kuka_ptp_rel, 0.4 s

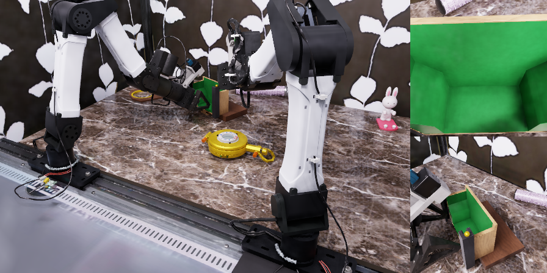R joints 41 94 52 25 0 -1, 374 17 193, 72 62 -30, 66 -76 1, 30. L joints -15 105 43 32 6 4, 445 165 59, 79 -32 -52, -38 -92 -1, 85. Camera -500 -400 527, 76 44 -48, 49 -87 -1

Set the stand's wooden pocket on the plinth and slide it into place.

R: GRIP(29.9)
L: PTP_REL {A1 -0.22, A2 2.48, A3 4.02, A4 -1.79, A5 0.05, A6 0.05}
L: GRIP(85.8)
